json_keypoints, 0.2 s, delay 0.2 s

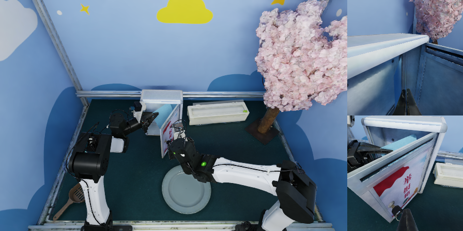R 327 35 209, 88 26 -39, 28 -96 0, 0. L 466 125 204, 52 -85 7, -85 -52 4, 1. Camera -125 56 895, 64 -2 -76, -1 -100 1
{"right": {"points": [220.8, 3.3, 255.8, 324.0, 44.3, 209.2, 329.6, 25.1, 209.2]}, "left": {"points": [403.9, 226.9, 196.0, 457.2, 119.2, 204.3, 475.4, 130.2, 203.5]}}

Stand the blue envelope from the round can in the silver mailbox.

{"right": {"points": [220.9, 3.3, 255.7, 324.1, 44.3, 209.1, 329.8, 25.1, 209.1]}, "left": {"points": [411.3, 230.2, 199.4, 465.9, 123.6, 211.3, 482.9, 134.1, 210.8]}}
